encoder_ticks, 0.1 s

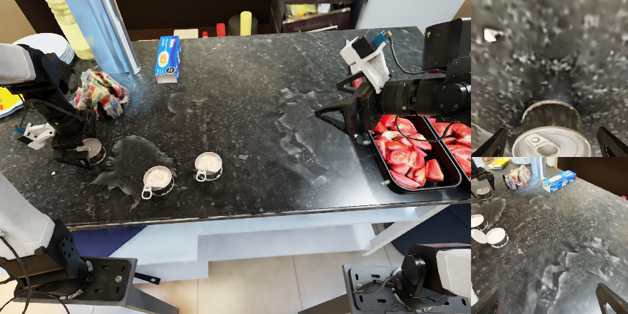R joints 4 68 45 -21 -42 -32, 307 -175 198, 49 71 -51, 82 -58 -2, 94. L joints 14 104 62 -48 1 -85, 296 386 24, -1 0 -100, 99 17 -1, 93. Camera -80 -1 562, 56 3 -83, 3 -100 -1
2095,2825,2564,1809,1573,1684,94,2213,3234,2756,1497,2054,1075,93

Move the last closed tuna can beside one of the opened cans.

2094,2825,2562,1808,1571,1681,95,2213,3234,2756,1497,2054,1075,53
